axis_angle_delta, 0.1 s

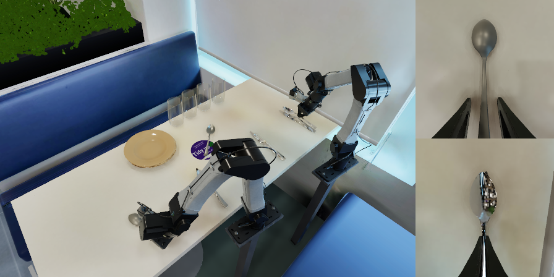R 303 -330 49, 33 3 -94, 14 -99 2, 7. L 154 536 15, 45 19 -87, 41 -91 1, 45. Camera -283 630 901, 59 -40 -71, -56 -83 0

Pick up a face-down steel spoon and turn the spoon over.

right position: -0.5 -0.2 -0.6; rotation: -0.91 0.37 -0.20 0.9; gripper: 0.0
left position: 0.0 0.0 0.0; gripper: 4.5
